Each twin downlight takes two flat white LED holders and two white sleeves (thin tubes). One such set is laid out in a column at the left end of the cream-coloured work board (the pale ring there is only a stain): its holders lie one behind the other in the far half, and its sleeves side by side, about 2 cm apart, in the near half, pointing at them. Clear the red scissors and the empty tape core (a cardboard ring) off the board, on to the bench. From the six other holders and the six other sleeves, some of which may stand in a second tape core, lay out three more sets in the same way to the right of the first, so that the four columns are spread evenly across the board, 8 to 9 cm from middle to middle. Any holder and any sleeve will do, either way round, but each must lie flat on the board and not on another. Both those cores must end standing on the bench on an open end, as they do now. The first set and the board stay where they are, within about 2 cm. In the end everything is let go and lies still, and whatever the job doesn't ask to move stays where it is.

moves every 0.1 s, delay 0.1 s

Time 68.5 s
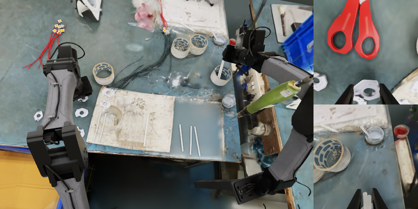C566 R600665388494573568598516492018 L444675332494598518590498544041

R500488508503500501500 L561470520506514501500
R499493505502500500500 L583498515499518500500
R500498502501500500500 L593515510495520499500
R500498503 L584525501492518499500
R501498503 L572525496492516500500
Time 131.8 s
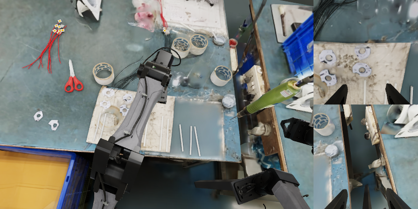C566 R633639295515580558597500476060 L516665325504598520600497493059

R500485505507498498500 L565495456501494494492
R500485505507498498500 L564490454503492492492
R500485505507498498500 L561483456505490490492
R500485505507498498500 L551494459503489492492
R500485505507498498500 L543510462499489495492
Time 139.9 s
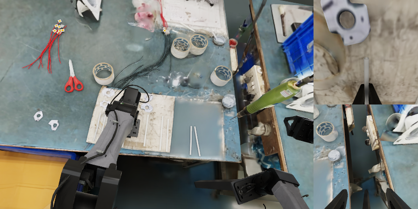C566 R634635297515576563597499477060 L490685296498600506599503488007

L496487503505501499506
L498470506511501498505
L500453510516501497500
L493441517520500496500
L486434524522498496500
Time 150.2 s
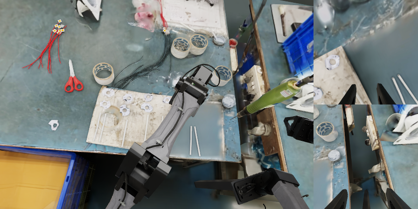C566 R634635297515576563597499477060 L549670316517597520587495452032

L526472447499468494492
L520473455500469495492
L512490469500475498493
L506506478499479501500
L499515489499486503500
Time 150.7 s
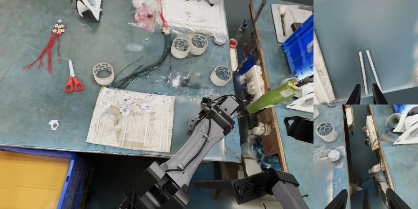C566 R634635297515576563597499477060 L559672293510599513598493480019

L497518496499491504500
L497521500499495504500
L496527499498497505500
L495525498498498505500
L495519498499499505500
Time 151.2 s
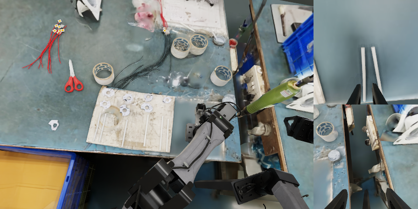C566 R634635297515576563597499477060 L558682291504600509599497490019

L496515498499499504500
L496514499500499504500
L496514498499499504500
L496514498499499504500
L495517498499499505500
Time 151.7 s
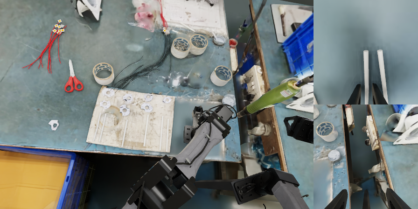C566 R634635297515576563597499477060 L558686290501600507600500490019

L495521497498499505500
L495521497498500505500
L494521497498500505500
L494521497498500505500
L494521497498500505500
L494521497498500505500
L494521497498500505500
L494521496498500505500
L494521496498500505500
L494521496498500505487
L494521496498500505487
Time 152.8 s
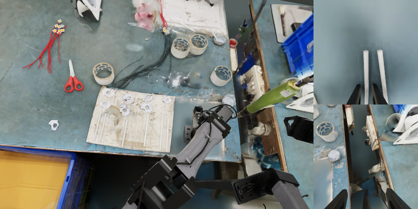C566 R634635297515576563597499477060 L559686290502600507599499490011

L492521497498499506495
L490521496497499506500
L490521497497499506500
L490521497497499506500
L496477502505499499507
L503434508512499491500
L495424513514499490500
L487415519516499488500
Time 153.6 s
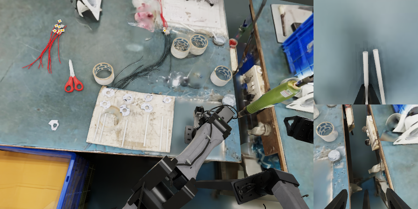C566 R634635297515576563597499477060 L559683290504600509599497490005

L464433525514499493500
L440460532510500498500
L418482535507500503500
L407490534507502504500
L406485526508504504500
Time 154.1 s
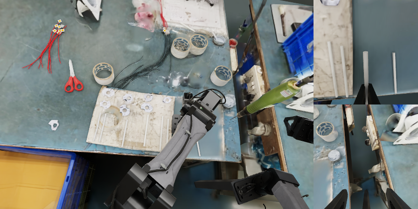C566 R634635297515576563597499477060 L541671298507599516600494494005

L409477522511506502500
L411474514512507502500
L410477507512507503500
L420488499509507504500
L430497494507508504500
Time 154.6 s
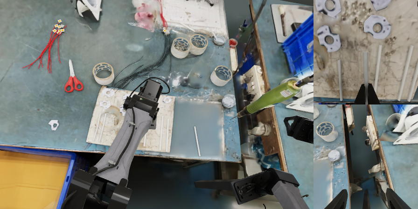C566 R634635297515576563597499477060 L501672302501599516600500495005

L450507493503508504500
L464512492501508503500
L482511497500507502500
L491513499499505502500
L496512500498504501500
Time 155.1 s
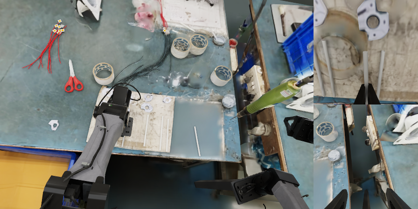C566 R634635297515576563597499477060 L484679297498599512600503491005

L497514498497503501500
L497512497497502501500
L496510498498502501500
L496510497497501501500
L496511496497501501500
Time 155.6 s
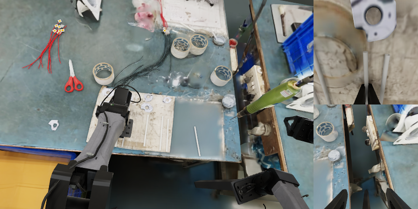C566 R634635297515576563597499477060 L484684296497600508599504489005

L496514495496501501500
L496518493495501501500
L496517494495501501500
L496517494495501501500
L496517493495501501500
L496517494495501501500
L496517493495501501500
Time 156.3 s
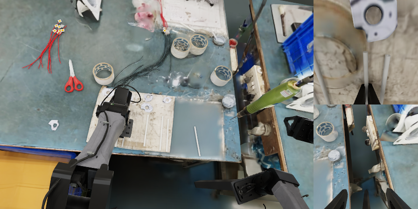C566 R634635297515576563597499477060 L484685296497600507599504489005

L496517494495501501500
L496517494496501501500
L496517494496501501500
L497502498501501500514
L497487503505501500508
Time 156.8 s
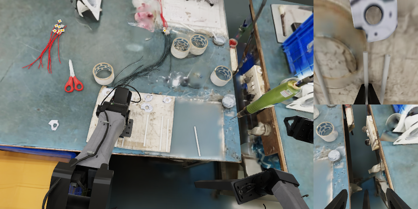C566 R634635297515576563597499477060 L484684296496600507599504489007

L498471507510501499500
L502456510515502497500
L494445515518503497500
L485438519520504497500
L461459521512506499540
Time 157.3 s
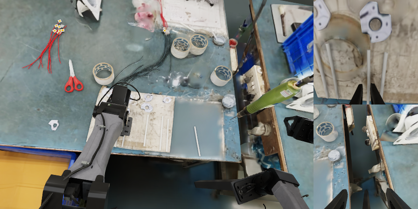C566 R634635297515576563597499477060 L482677298497599515599505489014

L441479524505508500540
L423492522501511501530
L415502516497514500510
L413504502496517500505
L414498497497518500500
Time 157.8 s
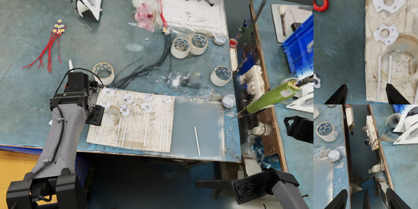C566 R634635297515576563597499477060 L453673307495598520599508487061

L426503490497518498500
L438513487496518496500
L461521484494516494500
L478524484493513492500
L494515490495510493500
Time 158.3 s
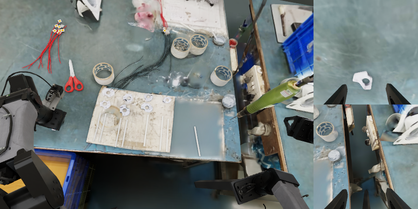C566 R634635297515576563597499477060 L422681303497599514597506476061

L502506495498508494500
L506502497499506494500
L506502497499504494500
L506505496498502494500
L506509494497502494500
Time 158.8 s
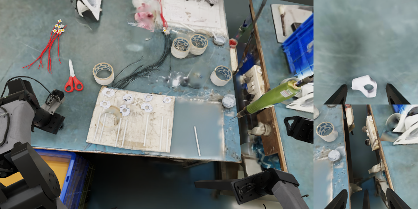C566 R634635297515576563597499477060 L421686302501600510595502469061

L507513493496501494500
L507517492495501493500
L507516492496501494500
L507516492496501494500
L507516492496501494500
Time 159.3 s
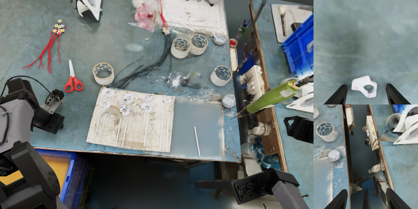C566 R634635297515576563597499477060 L421686302502600509595500469061

L507516492496501494500
L507516492496501494500
L507516492496501495500
L507516492496501495500
L507516492496501495500
L504490498502502498500
L501464504509502502500
L500464506509502502500
L500464507509502502500
L501480505505502500500
L503497501501502498500
L504502500500502497500
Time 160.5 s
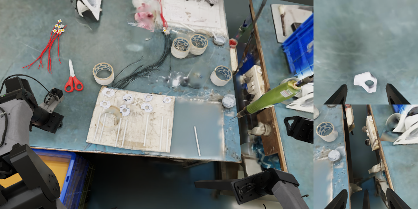C566 R634635297515576563597499477060 L421684302502599511595502469061

L505506499499502496500
L505510498498502496500
L505510498498502496500
L505509498498502496500
L506513497498502495500
L506516496497502495500
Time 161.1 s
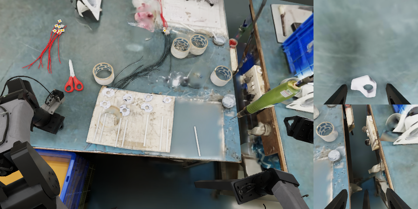C566 R634635297515576563597499477060 L421686301503600508595500469061

L507519496497502495500
L507519495497502495500
L507518495497501495500
L507519495497501495500
L507519495497502495500
L507519495497501495500
L507519495497501495500
L507519495497501495500
L507518495497501495500
L503491501503502499500
L500463508509502502500
L499463510510502503500
L499464512510502503500
L500478509507502501500
L501494505503502498500
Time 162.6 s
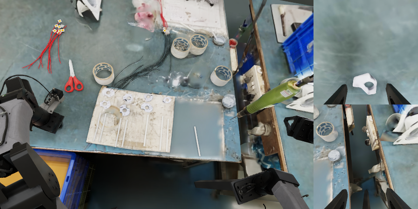C566 R634635297515576563597499477060 L421684302502600510595501469061

L502499504502502498500
L503503504501502497500
L504507503500502497500
L503509502500502497500
L504509502500502497500
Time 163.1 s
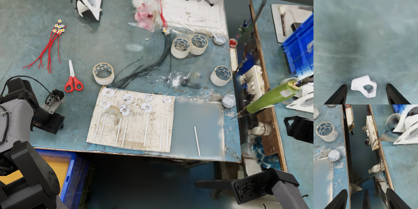C566 R634635297515576563597499477060 L421686302503600508595500469061

L504513500499502496500
L505516500498502496500
L505519498497502495500
L506519498497502495500
L506519496497502495500
L507519496497502495500
